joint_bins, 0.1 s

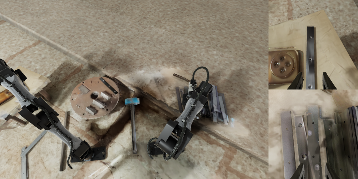R joints -43 67 51 -44 -14 -27, 239 -395 140, 52 -15 -84, -23 -97 4, 34. L joints 45 118 124 -53 4 4, 397 605 262, 54 44 -72, 63 -78 0, 32. Camera -182 -45 940, 55 -3 -84, -8 -100 -2

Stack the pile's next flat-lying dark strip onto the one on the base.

128 131 128 128 127 128 93 128 128 128 128 128 128 87
